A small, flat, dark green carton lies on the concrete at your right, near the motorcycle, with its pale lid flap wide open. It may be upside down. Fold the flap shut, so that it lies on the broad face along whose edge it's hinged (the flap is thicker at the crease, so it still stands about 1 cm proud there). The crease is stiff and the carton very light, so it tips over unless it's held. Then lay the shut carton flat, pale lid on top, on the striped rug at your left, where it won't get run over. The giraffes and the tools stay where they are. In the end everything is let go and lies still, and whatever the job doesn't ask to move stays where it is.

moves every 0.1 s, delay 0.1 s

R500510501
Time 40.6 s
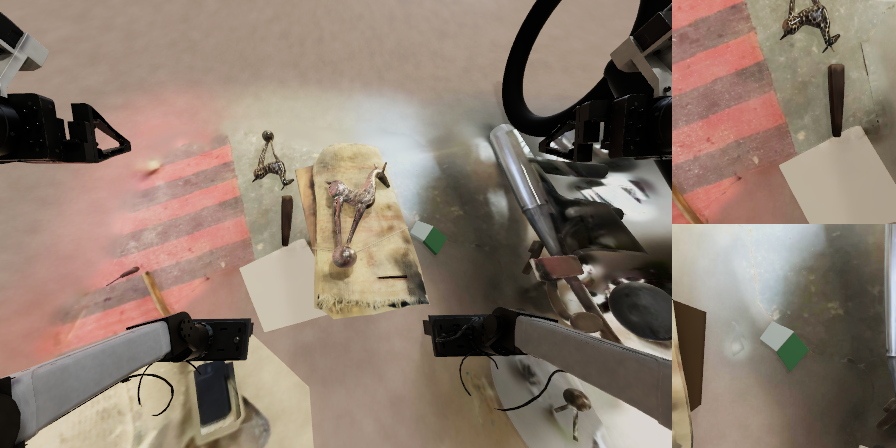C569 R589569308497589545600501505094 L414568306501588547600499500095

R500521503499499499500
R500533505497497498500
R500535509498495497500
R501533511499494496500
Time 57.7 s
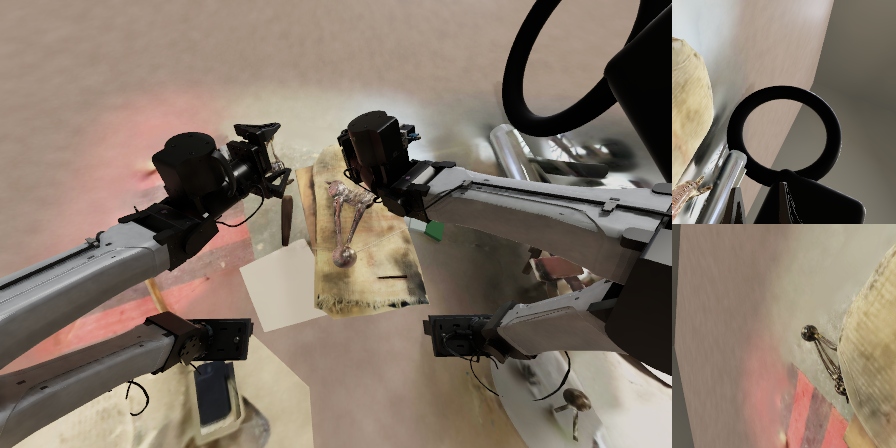C569 R507605341472549582531586459048 L474596329550532581493409540094

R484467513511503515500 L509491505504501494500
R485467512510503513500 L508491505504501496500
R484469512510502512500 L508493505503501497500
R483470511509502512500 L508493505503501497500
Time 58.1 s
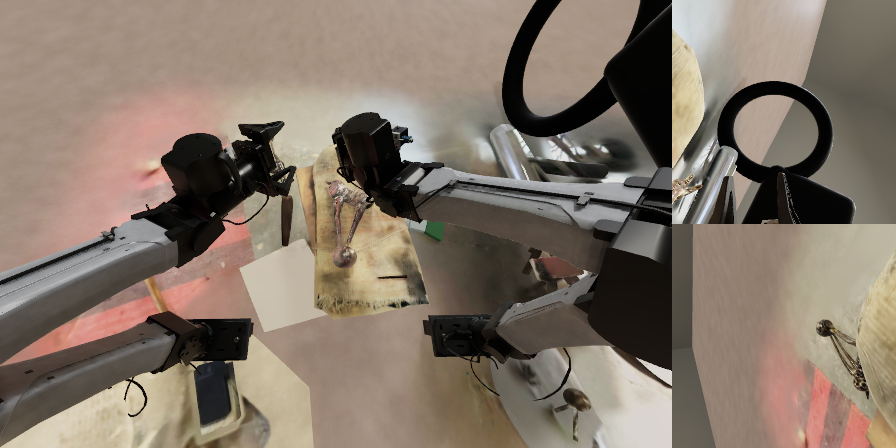C569 R503606343470546584524589460048 L476597331551529581489409540094

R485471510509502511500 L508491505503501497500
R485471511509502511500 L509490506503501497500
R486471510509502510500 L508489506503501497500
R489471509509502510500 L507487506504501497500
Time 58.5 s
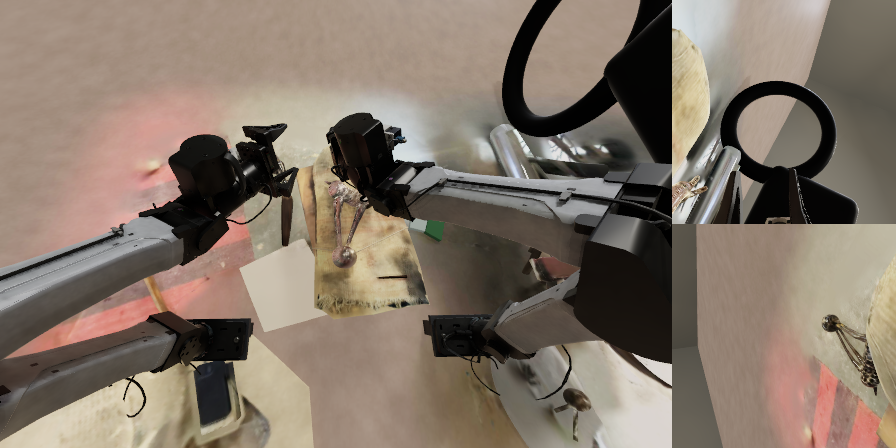C569 R500606344469545584522589461048 L477599331551531580489410541094

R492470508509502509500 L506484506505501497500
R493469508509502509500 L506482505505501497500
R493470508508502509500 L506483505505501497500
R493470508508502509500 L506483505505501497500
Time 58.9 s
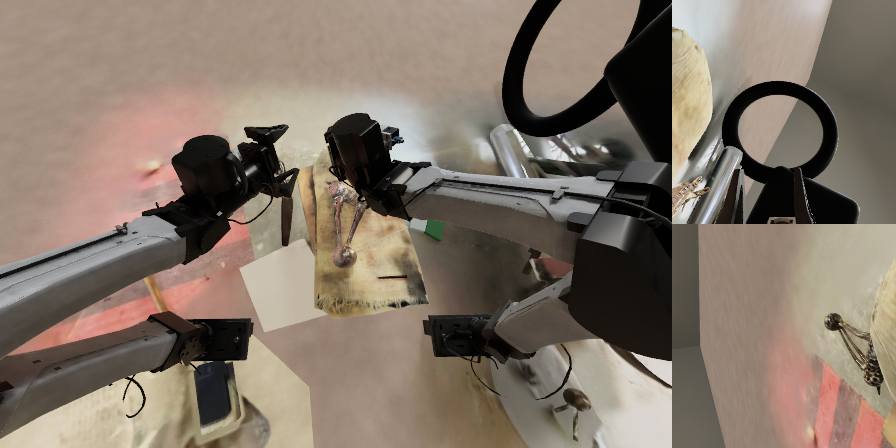C569 R500606344468544584521590461048 L477600331551531580489410541094

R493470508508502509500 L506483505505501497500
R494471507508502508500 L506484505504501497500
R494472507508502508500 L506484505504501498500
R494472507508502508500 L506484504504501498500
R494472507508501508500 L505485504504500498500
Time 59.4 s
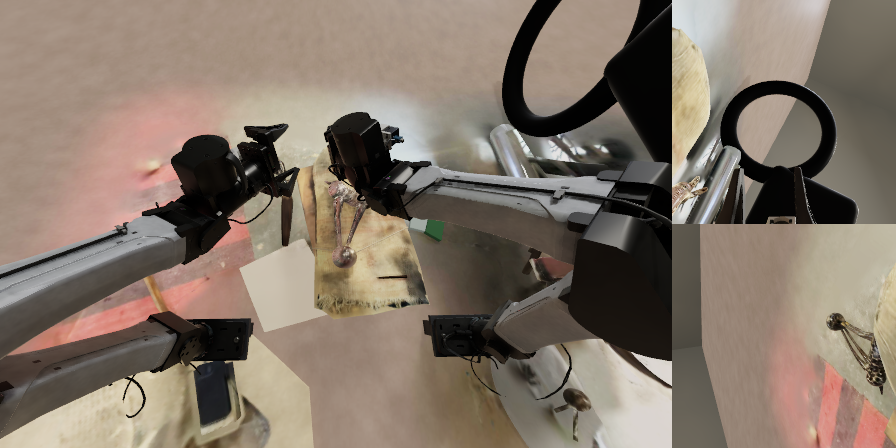C569 R499606344468544584521590461048 L477599331551530580489409541094

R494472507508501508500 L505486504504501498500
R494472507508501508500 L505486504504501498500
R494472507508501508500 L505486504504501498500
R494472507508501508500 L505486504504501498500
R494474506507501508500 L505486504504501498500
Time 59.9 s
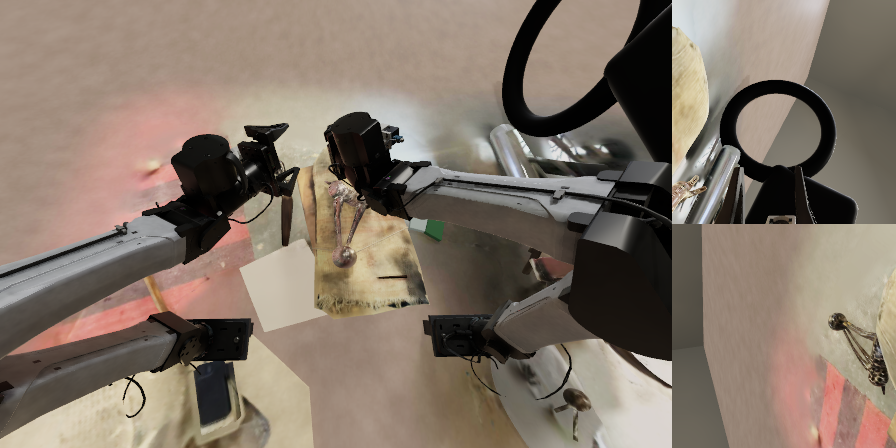C569 R499605344468543585520590462048 L477599331552530580489409541094

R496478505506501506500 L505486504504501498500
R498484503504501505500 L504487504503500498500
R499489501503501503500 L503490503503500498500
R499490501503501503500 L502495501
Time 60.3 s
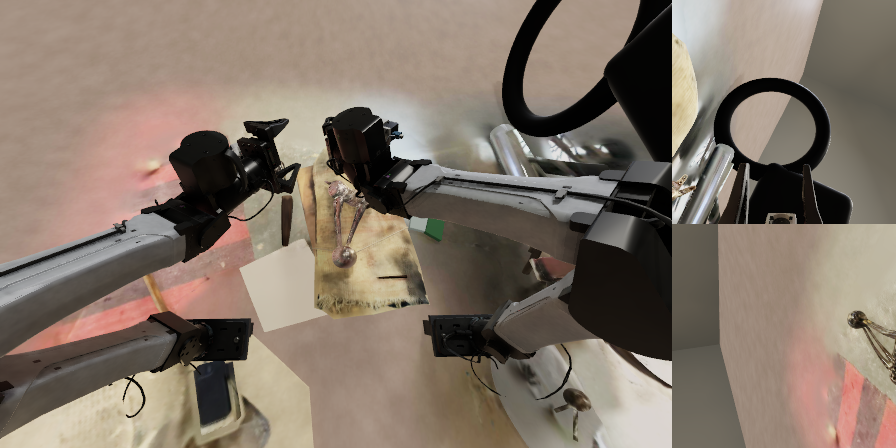C569 R498601346467538586516592465048 L478596332552527581488408539094

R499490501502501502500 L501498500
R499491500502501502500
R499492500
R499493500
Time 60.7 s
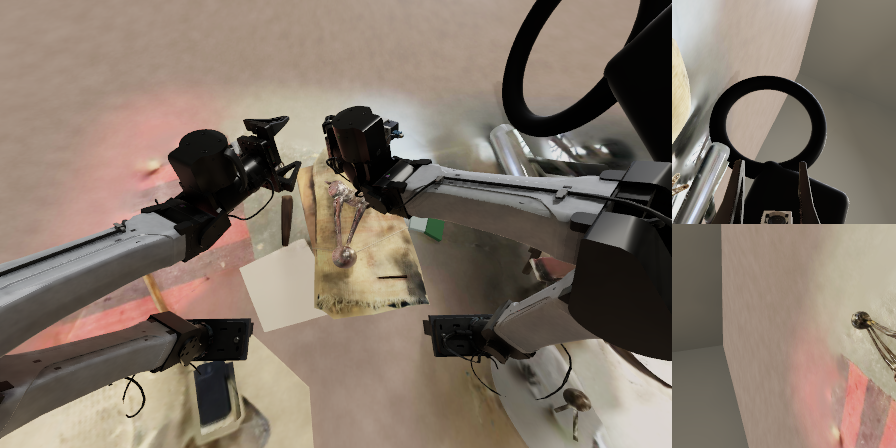C569 R498601346467537587515593466048 L478595333552526581488408537094

R500493500
R500493500
R511495498501501499540
R522497497501502497540
R534499495501501489529
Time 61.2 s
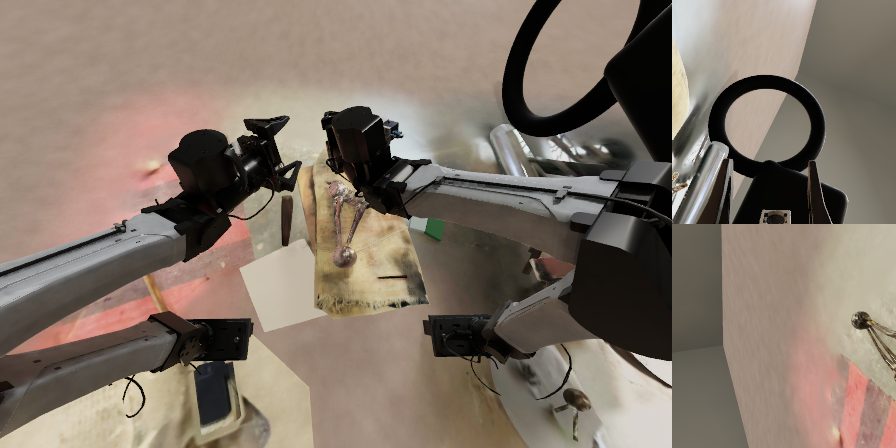C569 R498601346467538587515593466076 L479595333553526581487408537094

R543500493500499483508
R547499493499498477500
R546503491498496473500
R544509488495493471500
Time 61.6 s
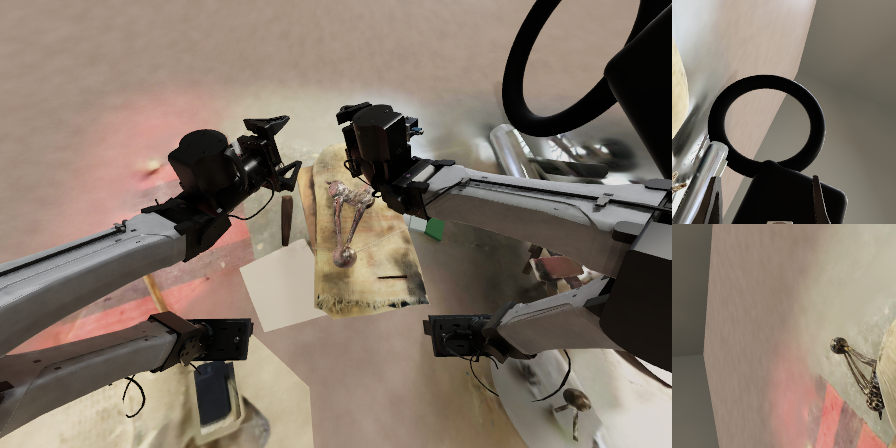C569 R510600345474541587528590466094 L479595333553526581487408537094

R544515487493492469500
R545517487492492469500
R544518486491491469500
R544519484490490470500
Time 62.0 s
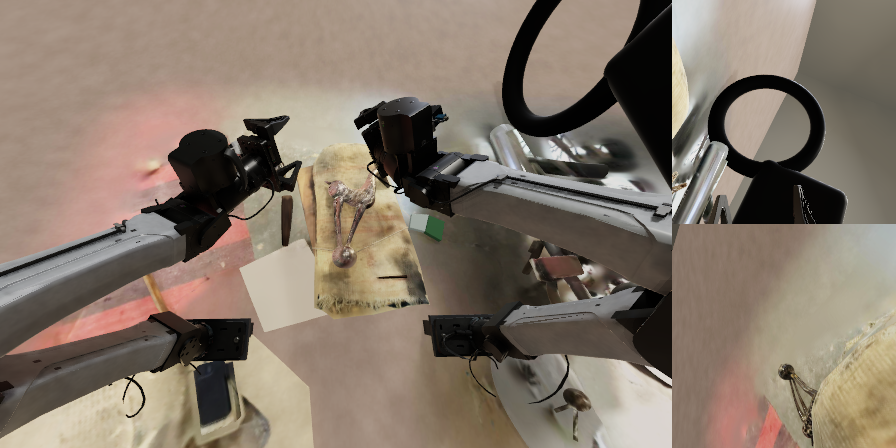C569 R523602345483550585552578465094 L479595333553526581487408537094

R544520484489490470500
R545520483488489471500
R544521483487489472500
R544523483486488473500
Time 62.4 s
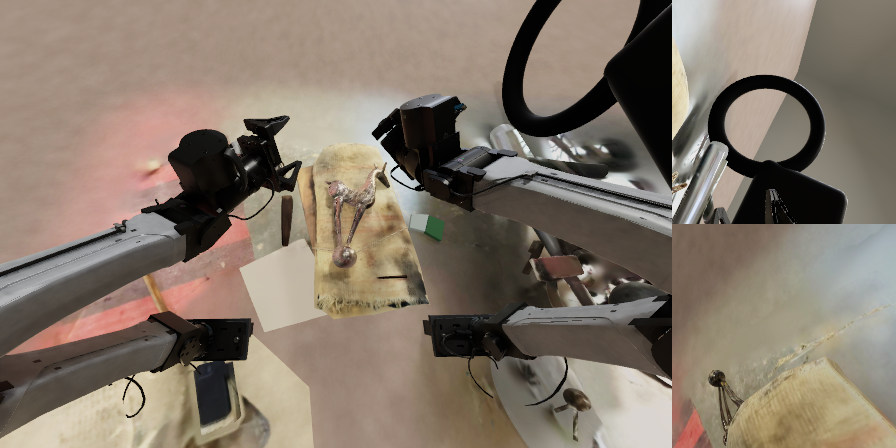C569 R536606343493559580573558464094 L479595333553526581487408537094

R544524483485488473500
R544526482484487474500
R543526481483486475500
R542528481482486476500
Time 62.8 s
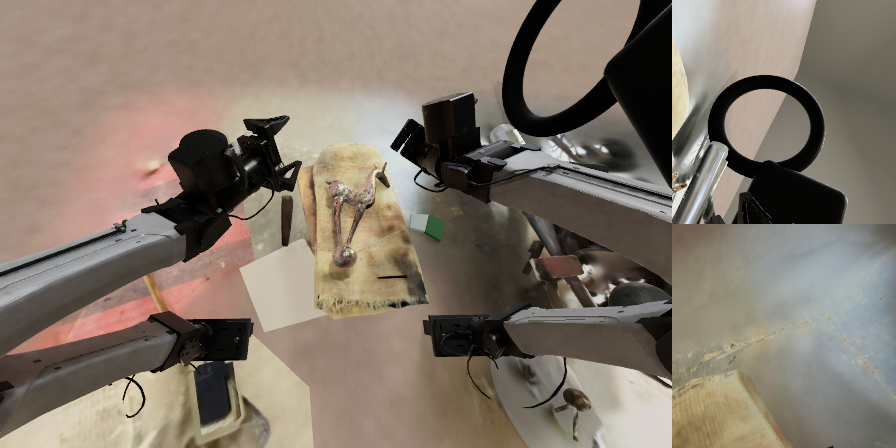C569 R549611342502568573586537464094 L479595333553526581487408537094

R541529481481485478500
R527524483485488484500
R526528484483487485500
R527534484481487485500
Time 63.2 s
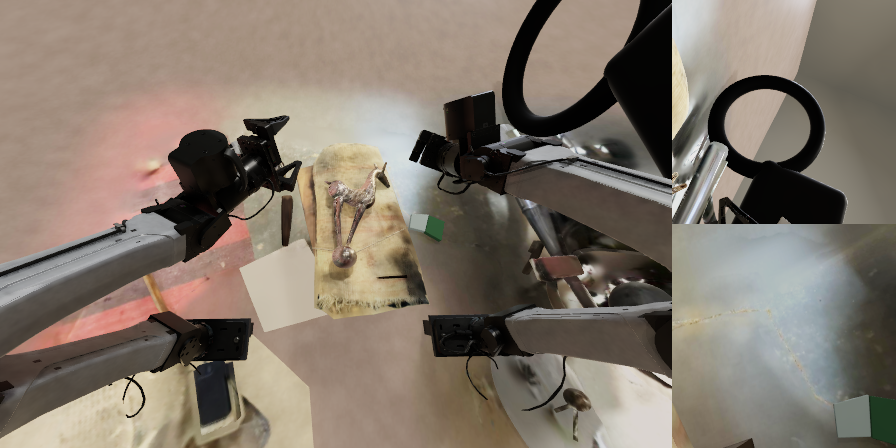C569 R563617340511576564595512470094 L478595333552526581487408537094

R522531485483489488500
R525532485483488488500
R525531486483486488500
R520527488485488491500
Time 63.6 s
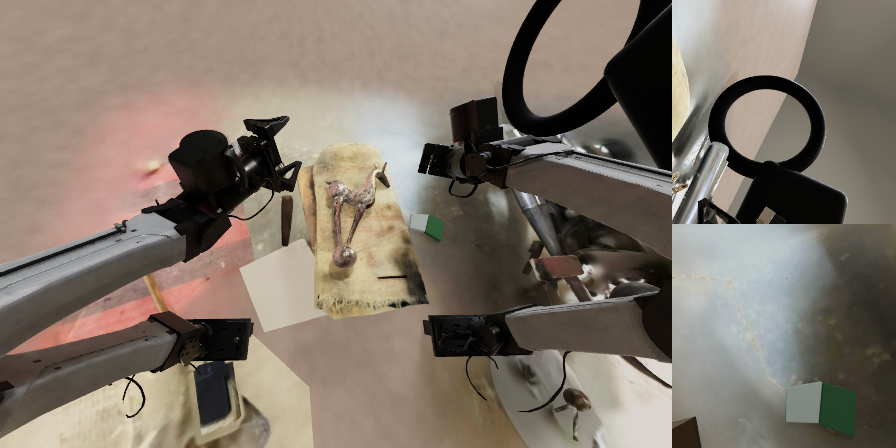C569 R570624339516582555598495478094 L478595332552526581487408537094

R522533487483487491500
R521535487482485491500
R515529489485487493500
R516532489484486493500
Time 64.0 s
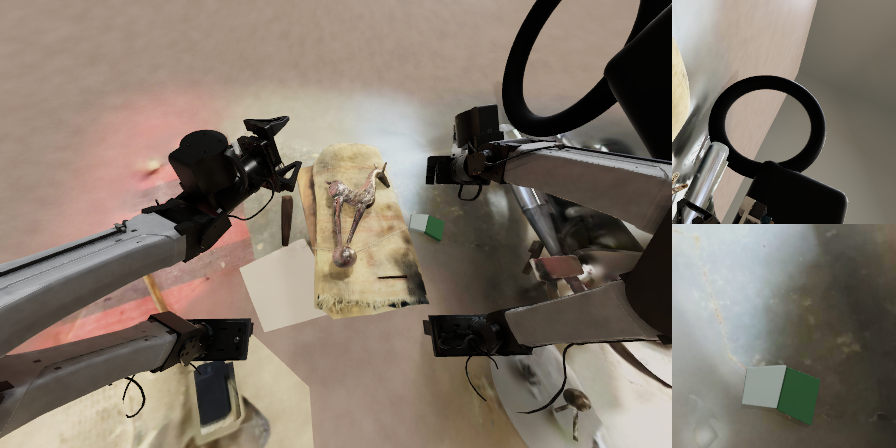C569 R578633337520587545598482490094 L478595332552526581487408537094

R515532491483484494500
R511526493486486496500
R512531492484485496500
R511534490483482496500
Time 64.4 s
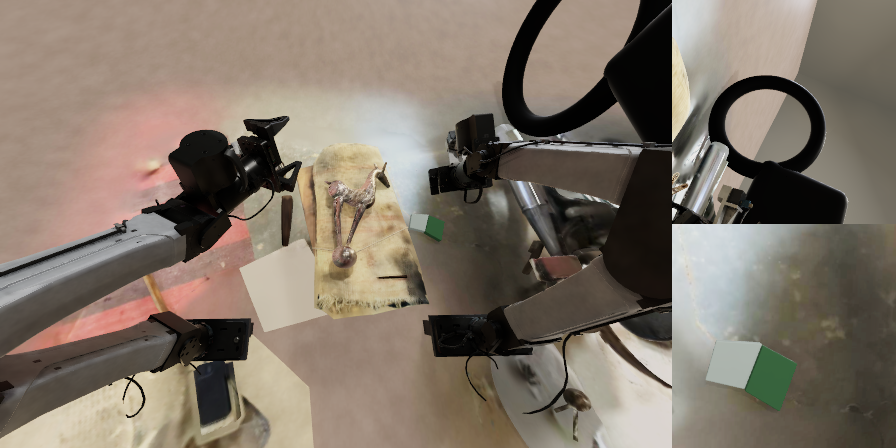C569 R583643336522591535597474505094 L478595332552526581487408537094

R511541491481479497500
R511546489479478497500
R508545490480477498500
R504543491481476500500
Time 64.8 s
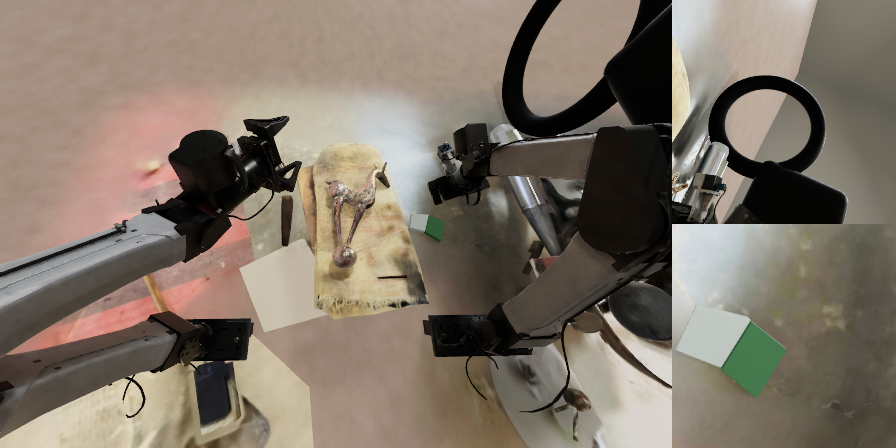C569 R588655335523595523592472526094 L478595332552526581487408537094

R502543490481475501500
R501543489480475502500
R500544488480475503500
R499544486480475503500
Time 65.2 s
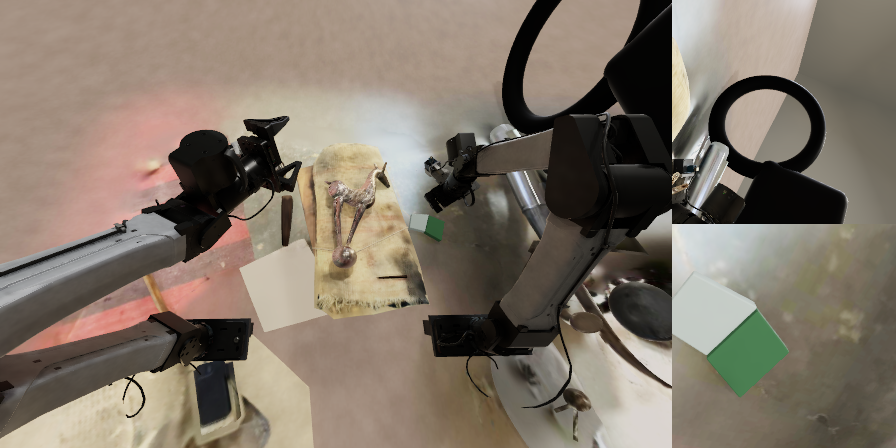C569 R590668336522597512583475550094 L478595332552526581487408537094

R498543484479475504500
R497543482479475505500
R497530481483481505500
R497527479485484506500
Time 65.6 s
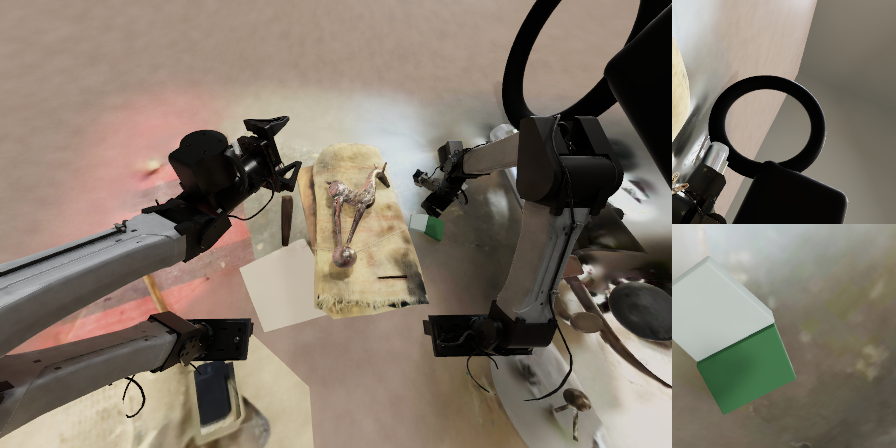C569 R590681337520598503569483570094 L478595332552526581487408537094

R497525479486487506500
R497527482487489506500
R497526479486490505500
R497518478488493505500
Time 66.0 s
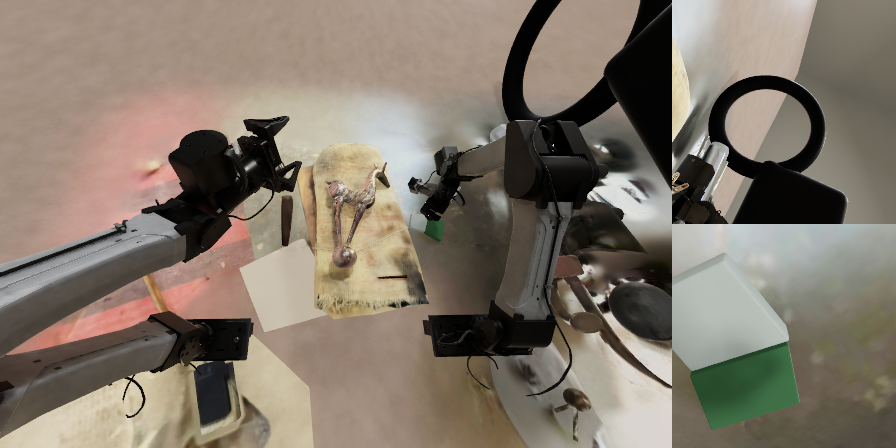C569 R590688337519598500561489579094 L478595332552526581487408537094

R497514479490496504500
R497512480491498504500
R497514480492499504500
R498515480492499504500
